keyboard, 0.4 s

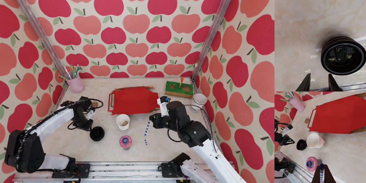R 65 602 334, -58 60 55, 81 51 30, 6. L -326 774 352, 1 100 0, 95 0 -30, 29. Camera 861, -1 76 65, 100 2 0

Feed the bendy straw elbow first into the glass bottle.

R> a33 r27 s18 i12 q11 l2 x6 L> f1
